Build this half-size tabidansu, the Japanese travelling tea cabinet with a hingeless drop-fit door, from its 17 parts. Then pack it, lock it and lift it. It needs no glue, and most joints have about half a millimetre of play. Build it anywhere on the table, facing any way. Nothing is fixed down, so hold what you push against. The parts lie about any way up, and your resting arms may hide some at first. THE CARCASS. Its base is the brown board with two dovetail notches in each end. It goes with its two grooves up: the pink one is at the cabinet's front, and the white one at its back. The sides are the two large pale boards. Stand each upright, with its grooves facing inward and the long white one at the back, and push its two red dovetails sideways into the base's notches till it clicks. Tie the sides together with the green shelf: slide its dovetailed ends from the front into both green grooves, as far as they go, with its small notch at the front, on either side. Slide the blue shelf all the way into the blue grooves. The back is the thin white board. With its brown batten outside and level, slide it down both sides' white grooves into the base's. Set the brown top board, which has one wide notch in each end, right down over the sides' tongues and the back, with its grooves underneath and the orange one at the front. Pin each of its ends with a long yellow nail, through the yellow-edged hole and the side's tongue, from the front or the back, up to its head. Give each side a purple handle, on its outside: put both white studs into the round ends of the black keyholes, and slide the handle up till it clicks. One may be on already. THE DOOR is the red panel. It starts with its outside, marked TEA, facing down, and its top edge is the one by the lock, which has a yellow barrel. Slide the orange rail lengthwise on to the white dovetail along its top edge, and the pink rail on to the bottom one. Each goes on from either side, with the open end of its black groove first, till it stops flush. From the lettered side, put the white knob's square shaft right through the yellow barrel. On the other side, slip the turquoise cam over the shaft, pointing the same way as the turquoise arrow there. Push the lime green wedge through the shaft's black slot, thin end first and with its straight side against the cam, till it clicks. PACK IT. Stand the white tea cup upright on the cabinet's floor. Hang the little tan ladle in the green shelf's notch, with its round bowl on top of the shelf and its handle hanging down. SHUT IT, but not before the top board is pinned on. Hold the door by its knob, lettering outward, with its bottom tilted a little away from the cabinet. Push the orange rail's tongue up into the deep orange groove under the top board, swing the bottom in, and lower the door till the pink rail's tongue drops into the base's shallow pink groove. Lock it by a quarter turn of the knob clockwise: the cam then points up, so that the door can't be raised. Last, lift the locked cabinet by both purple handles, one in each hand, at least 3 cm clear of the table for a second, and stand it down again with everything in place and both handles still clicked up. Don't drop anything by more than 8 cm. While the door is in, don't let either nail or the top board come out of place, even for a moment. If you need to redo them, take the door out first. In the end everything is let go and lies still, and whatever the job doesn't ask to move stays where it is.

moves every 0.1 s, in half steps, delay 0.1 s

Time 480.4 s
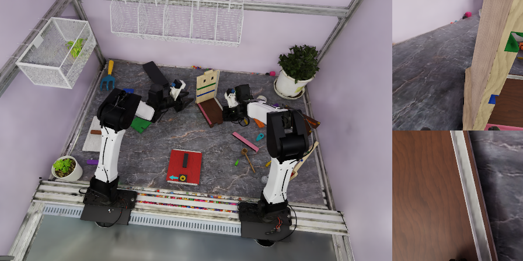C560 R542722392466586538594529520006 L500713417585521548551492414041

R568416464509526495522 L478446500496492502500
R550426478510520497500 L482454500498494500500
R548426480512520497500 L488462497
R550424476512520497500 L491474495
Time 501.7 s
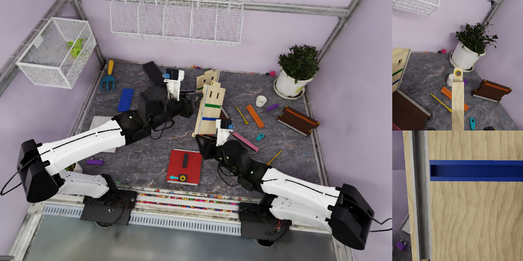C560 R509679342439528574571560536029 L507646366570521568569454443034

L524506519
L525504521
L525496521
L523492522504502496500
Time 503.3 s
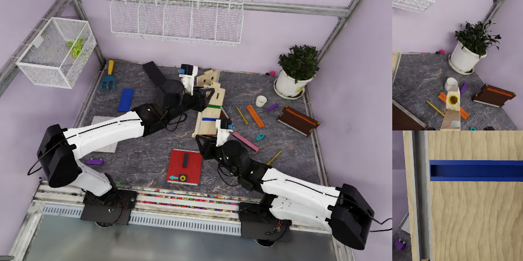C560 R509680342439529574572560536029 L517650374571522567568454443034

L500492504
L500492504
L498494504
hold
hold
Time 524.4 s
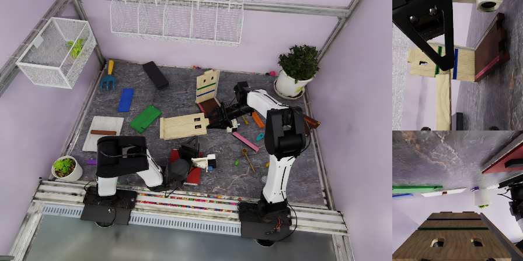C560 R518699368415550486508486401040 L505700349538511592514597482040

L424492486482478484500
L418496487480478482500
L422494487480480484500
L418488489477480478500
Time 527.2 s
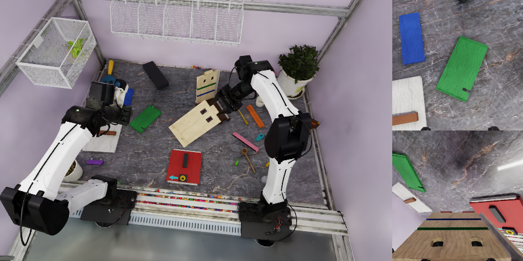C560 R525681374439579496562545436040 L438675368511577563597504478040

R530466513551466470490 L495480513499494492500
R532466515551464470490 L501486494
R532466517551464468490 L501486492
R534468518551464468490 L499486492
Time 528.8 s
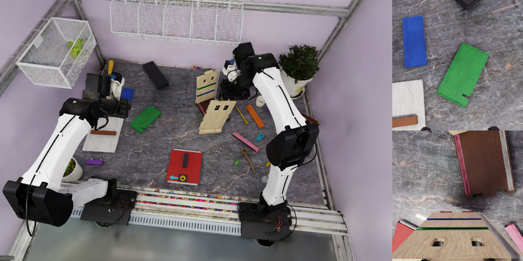C560 R534671380470592524594524525040 L437672371512577563598499481040

R536482530542476463490
R533488526539480467490
R531492527535482470490
R525500525528490477490
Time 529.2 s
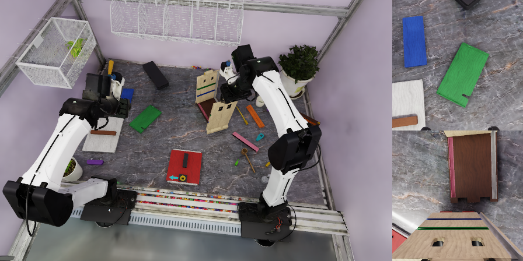C560 R536672380476593529591511540040 L437672371512577563598499481040

R521502526522496481490
R517502524519500486490
R517498522519502488490
R517498522517504488490
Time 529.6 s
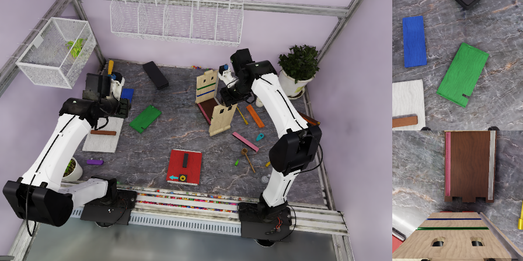C560 R537676379478593529589507544040 L437672371512577563598499481040

R516500520517504488490
R516506520515504488490
R516506520513504488490
R515506523513504488490
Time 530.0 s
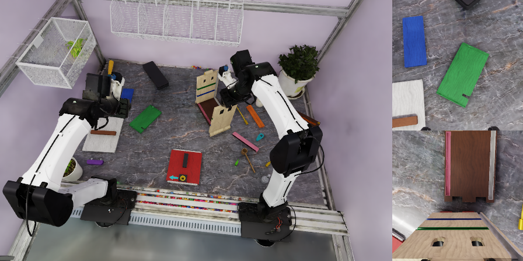C560 R537676379478593529589507545040 L437672371512577563598499481040

R515506524513504488490
R515506524513504488490
R515506524513504488490
R515506524513504488490
R515506524513504488490
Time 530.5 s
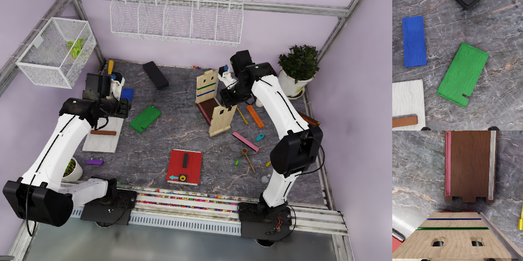C560 R537676379478593530589506545040 L437672371512577563598499481040

R515504524511506491490
R515504526511506491490
R515504526511506491490
R515504526511506491490 L513502509508510503460
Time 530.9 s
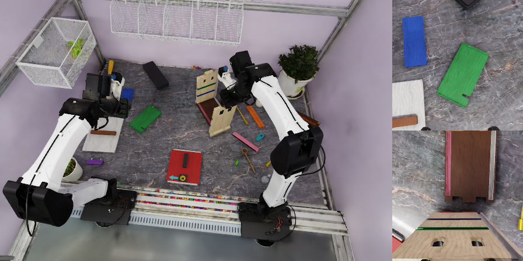C560 R536676378479593530589506545040 L437672371512577563598499481040

R515504526509504491490 L524504517515520504460
R515504526509504491490 L539506528523532507482
R515504526509504491490 L550504533529540509500
R515504526509504491490 L566504535535546508500
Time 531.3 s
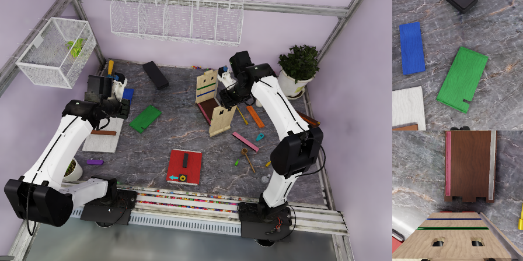C560 R536676379479593531589505545040 L438674373515574565597503475000

R515504523507504493490 L576504536537550508500
R509502507 L584506535539552508500
R504500496 L588504534541554507500
R499500492 L590508534541554505500
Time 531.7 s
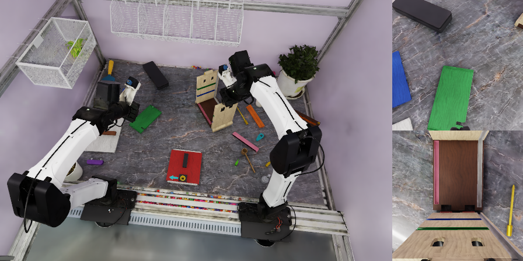C560 R538677383483592536590499544040 L448678377527566570588511455000

R499500492 L592510530539554506500
R499500492 L592510528539554506500
R499500492 L593508524541554505500
R499500492 L593510522541554505500
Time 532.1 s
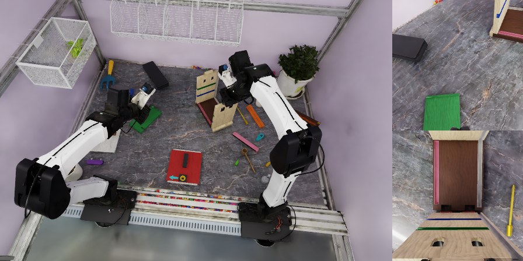C560 R538677383483592536590499544040 L460683381542558570574522437000

R501500492 L593512518539552506500
R501500492 L590512516539552506500
R501500494 L590512514539552506500
R501500494 L588516510539554504500
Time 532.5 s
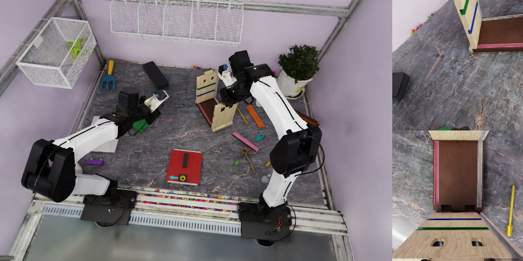C560 R538677383483592536590499544040 L472689384556551565556534425000

R501500494 L587518508537554504500
R501500494 L587520506537554504500
R502500496 L589518504537554506500
L591512506537554504500
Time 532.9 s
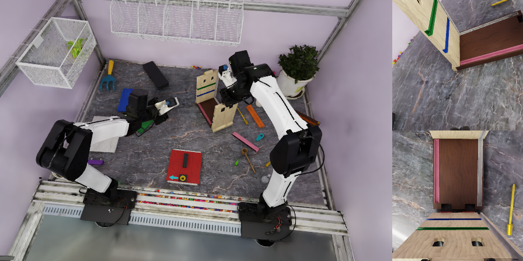C560 R538677382483592535590499544040 L483696386568547556536545418000

L592504510538554502500
L590506510538554502500
L587516504537554504500
L584528499529556507500
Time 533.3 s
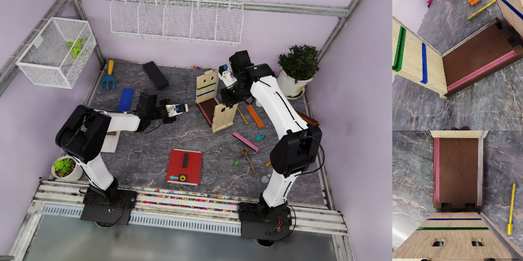C560 R538677382483592535590500544040 L494702389579543545515557419000

L582538493525556507500
L579540491523556507500
L577548487521556508500
L577548485519554508500
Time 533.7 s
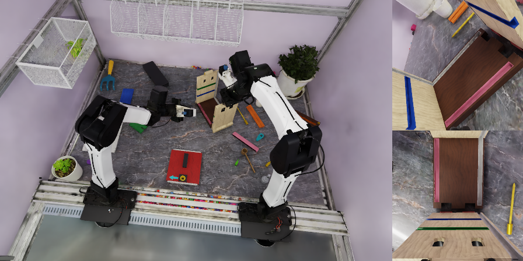C560 R538677382483592535590500544040 L505707392586541530494568427000

L575548486517552506500
L564542483515548506500
L556540482513542505500
L536532476506532503500
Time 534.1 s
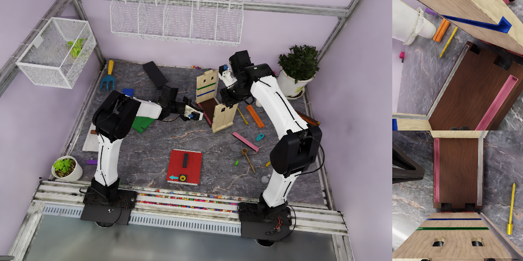C560 R538677382483592535590500544040 L516712394590541516477575438000

L532530478502526504500
L530528483502522504500
L535524488502520502500
L526524483498516502500
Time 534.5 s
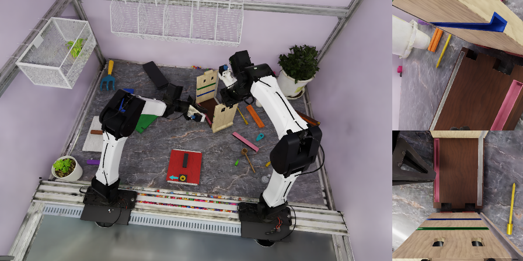C560 R538677382483592535590500544040 L520714396591541510471579446000

L520528480496512502500
L516530480494510503500
L516532484494510503500
L519534488494510501500
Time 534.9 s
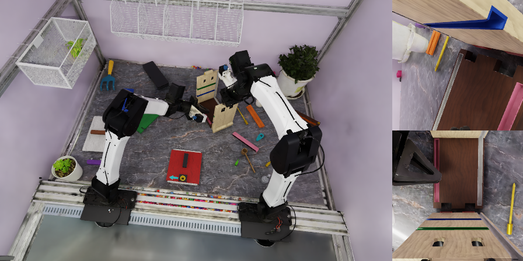C560 R538677382483592535590500544040 L522716396591542509469579448000

L519532488494508501500
L516528484494508501500
L514522482494508501500
L514514482496508500500
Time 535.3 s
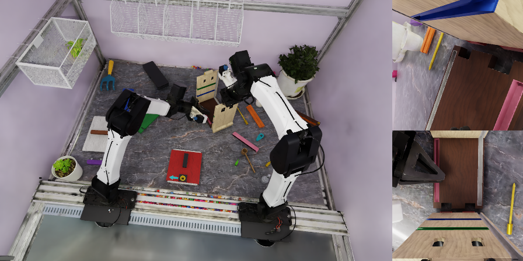C560 R538677382483592535590500544040 L522719397590542508468579448000

L512512485496508498500
L512514483496508500500
L512514483496508500500
L510512483496506500500
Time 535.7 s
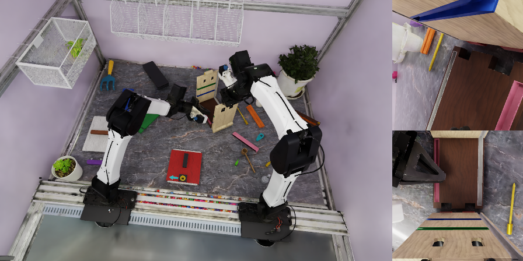C560 R538677382483592535590500544040 L523719397590542507467579449000

L506508485496504500500
L501506492
L498504496
L498504498
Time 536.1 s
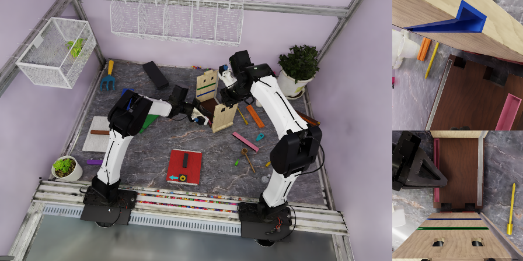C560 R538677382483592535590500544040 L525720395591542505466579449000

L498504500
L498504500
hold
hold
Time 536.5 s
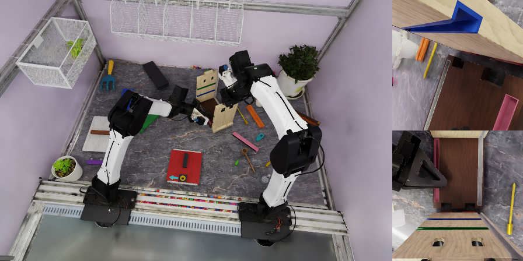C560 R538677382483592535590500544040 L524720395591542504466578448000

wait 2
L498504502
L500510502
L500512502
L502514502
L503510506
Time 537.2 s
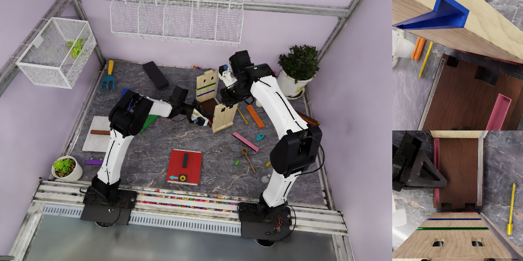C560 R538677382483592535590500544040 L524722394590543504465578447000

L503508506
L503506506
L501506506
L501506506
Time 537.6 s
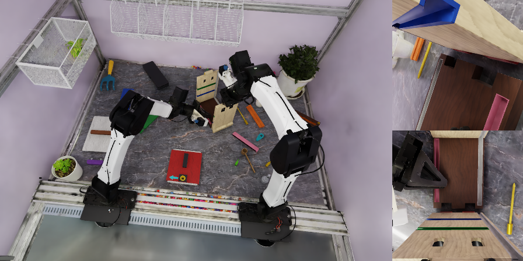C560 R538677382483592535590500544040 L525722394591542504466578448000

L501506506
L501506506
L501506506
L498506504
L498506504
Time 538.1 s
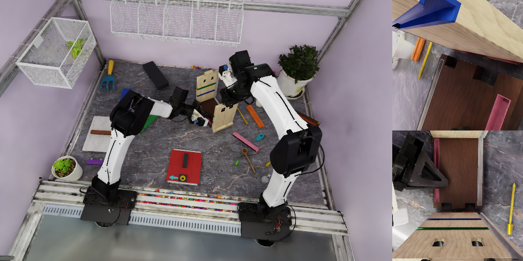C560 R538677382483592535590500544040 L525722395591542504466579448000

L498506502
L498506502
L498506502
L498506502
L498506502
L498504502
L498506502
L498504502
L498504500
L498504500
L498504500
L498504500
L498504500
L498504500
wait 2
L500504500
R500498504500502498490
R501496508
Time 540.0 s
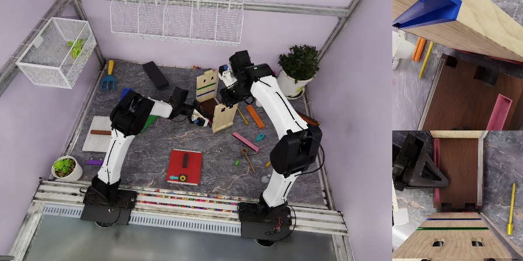C560 R538677382483592535590500544040 L525722395591541504466579449000

R501496510
R502500520506502497490 L498504498
R501502526508502495490
R501504530508502495490
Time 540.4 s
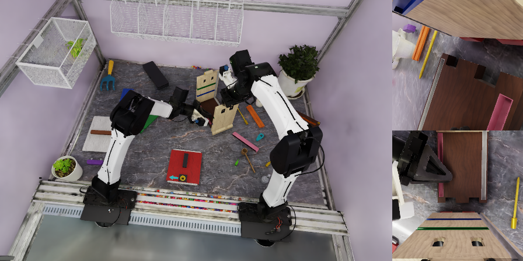C560 R538676380482593532590502543040 L525722395591541504466579449000

R499504530508500495490
R500504532508500495490
R499504530508500495490
R501504528508500495490
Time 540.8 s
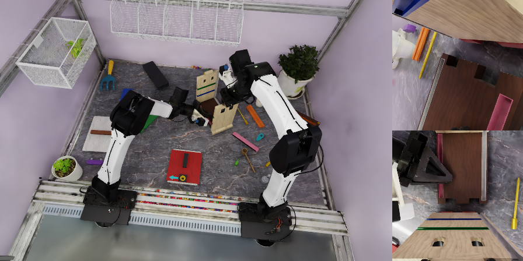C560 R538676380482593532590503543040 L525722395591541504466579449000

R501504528508500495490
R501502526509500495490
R501502528509500495490
R503502526509500495490
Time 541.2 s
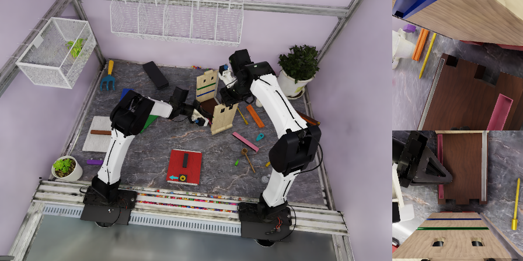C560 R538676381482593532590503543040 L525722395591541504466579449000

R503500524508500495490
R502500518508500495490
R501498512506500497490
R503498506
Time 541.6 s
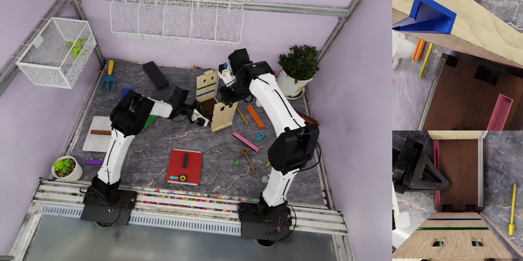C560 R538676384484593534591500542040 L525722395591541504466579449000

hold
hold
hold
hold
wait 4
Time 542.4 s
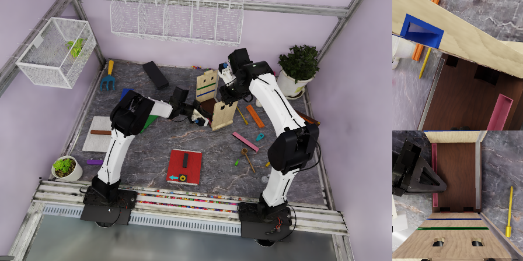C560 R538676384484592535591499542040 L525722395591541504466579449000

hold
hold
R500498496
R500498496
R500498496
R502498496
hold
R502498498
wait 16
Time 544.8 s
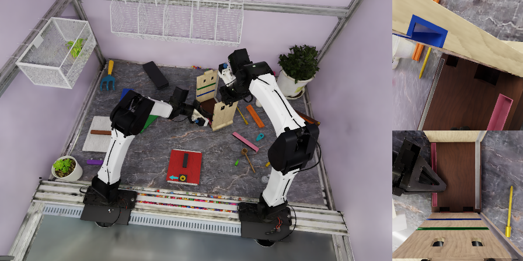C560 R538677384484592535591499542040 L525722395591541504466579449000

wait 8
R500498504
R501498506
R499498506
R499498508
R499496512
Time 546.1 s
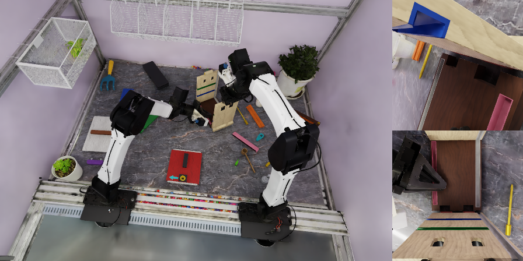C560 R538676384484592535591499542040 L525722395591541504466579449000

R498498514
R500502514
R499510512
R497516512
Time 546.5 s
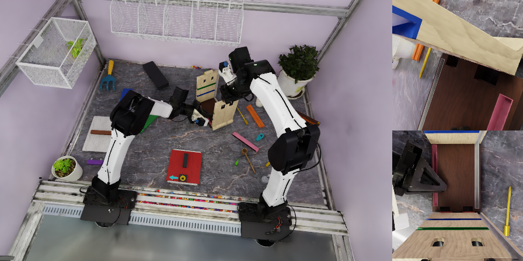C560 R538674384484592536591499542040 L525722395591541504466579449000

R497516512
R497516512
R495514513
R495512513
R495512513
R494512515
R494512517
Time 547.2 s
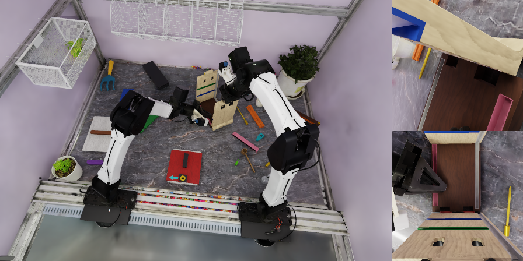C560 R538675384484592535591499542040 L525722395591541504466579449000

R494510517
R496510515
R496508515
R495506513
